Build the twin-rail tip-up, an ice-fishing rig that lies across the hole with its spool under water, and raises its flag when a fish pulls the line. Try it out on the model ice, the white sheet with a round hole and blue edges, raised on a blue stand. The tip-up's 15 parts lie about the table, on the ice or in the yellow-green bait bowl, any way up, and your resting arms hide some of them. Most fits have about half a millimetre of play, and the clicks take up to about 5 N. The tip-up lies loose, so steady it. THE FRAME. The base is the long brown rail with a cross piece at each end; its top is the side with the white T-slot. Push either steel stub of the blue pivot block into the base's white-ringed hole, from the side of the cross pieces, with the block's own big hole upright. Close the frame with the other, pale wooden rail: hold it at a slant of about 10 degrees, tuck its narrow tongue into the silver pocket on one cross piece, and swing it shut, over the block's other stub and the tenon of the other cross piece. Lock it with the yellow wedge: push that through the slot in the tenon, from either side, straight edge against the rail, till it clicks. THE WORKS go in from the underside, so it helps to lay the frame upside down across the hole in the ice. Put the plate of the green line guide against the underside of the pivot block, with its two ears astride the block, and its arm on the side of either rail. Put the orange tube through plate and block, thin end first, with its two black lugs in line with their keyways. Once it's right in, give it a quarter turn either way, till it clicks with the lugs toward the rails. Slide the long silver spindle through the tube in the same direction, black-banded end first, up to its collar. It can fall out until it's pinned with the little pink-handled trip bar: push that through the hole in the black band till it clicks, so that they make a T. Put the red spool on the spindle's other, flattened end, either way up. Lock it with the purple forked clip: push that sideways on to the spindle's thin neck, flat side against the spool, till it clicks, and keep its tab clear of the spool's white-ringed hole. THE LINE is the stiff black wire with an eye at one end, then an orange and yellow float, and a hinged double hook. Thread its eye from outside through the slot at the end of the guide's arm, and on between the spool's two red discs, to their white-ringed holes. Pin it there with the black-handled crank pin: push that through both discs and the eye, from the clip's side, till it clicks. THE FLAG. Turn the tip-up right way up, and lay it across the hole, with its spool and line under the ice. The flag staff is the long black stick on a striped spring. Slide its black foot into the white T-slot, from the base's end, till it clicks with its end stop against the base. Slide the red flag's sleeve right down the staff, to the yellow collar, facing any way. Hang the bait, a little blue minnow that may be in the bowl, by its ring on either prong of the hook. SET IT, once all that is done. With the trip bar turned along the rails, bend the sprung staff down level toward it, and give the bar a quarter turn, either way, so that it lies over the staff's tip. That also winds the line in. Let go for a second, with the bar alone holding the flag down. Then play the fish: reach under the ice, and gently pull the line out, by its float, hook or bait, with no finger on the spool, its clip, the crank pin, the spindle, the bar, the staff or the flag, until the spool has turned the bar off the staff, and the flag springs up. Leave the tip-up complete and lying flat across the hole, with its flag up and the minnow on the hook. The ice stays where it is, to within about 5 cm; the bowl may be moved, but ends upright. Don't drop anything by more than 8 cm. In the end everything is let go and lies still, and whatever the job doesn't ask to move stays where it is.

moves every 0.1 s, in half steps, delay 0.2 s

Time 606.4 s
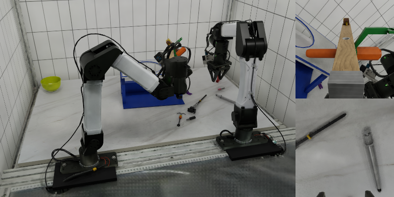C529 R585642554502600502587497550040 L529603511504500600570429497024

R521530523482476488500
R520528529484478488500
R520534521482480488500
R519528515482482490500
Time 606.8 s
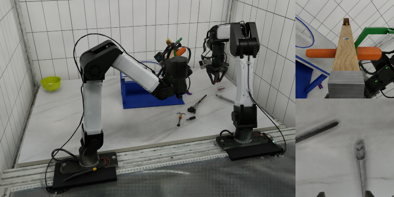C529 R587648560508600495580497560040 L529603511504500600570429497024

R518520512486484491500
R516516510487488493500
R514514503487490493500
R514514503487490493500
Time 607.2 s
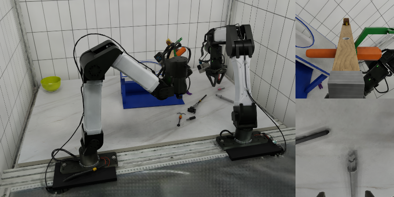C529 R588652563512599490575498566040 L529603511504500600570429497024

R514516503487492493500
R514516503487492493500
R512514501489492493500
R511508496491494496500
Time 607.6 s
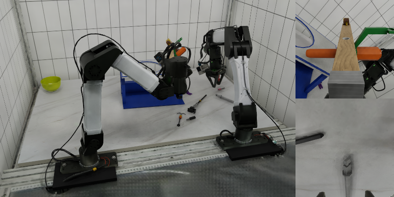C529 R589654565514598487573499569040 L529603511504500600570429497024

R510504494493496496500
R508502494493498496500
R508502494495498497500
R508504494494498499500
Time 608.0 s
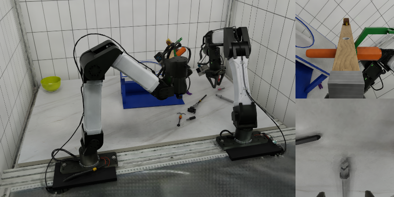C529 R589655566515598486571499570040 L529603511504500600570429497024

R508504494494498499500
R508504494492500498500
R506504493494500499500
R506504493494500499500
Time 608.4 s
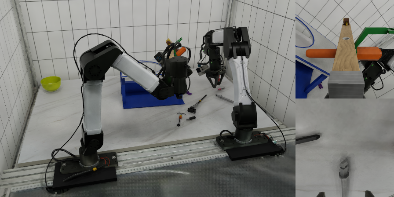C529 R589655566516598486571499570040 L529603511504500600570429497024

R506504493494500499500
R506504493494500499500
R506504493494500499500
R506504493495500497500
R506504493495500497500
R506504493494500499500
R505504495
R505504495
R505504495
R505504495
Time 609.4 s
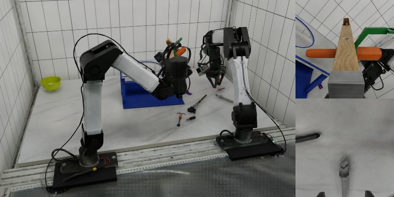C529 R590655566516598485571499570040 L529603511504500600570429497024

R503502495
R503502495
R503502495
R503502495
R503502495
R503502497
R502502498
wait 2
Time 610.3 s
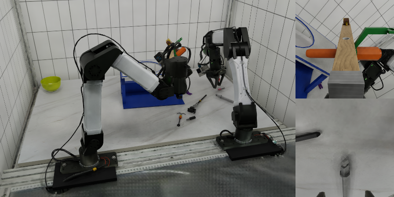C529 R590655565516597483571500570040 L529603511504500600570429497024

hold
R498490491504504501500
R496480483509508504500
R491464469517516508500
R486442462526522512500
R477418464537530517500
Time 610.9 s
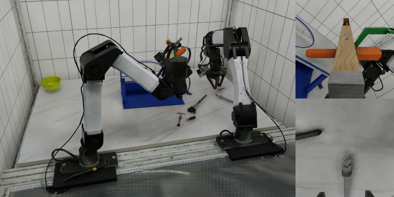C529 R590656562516597481572502569040 L529603511504500600570429497024

R471412463543534520500
R468416460542538522500
R465424457542538524500
R463426457542540524500
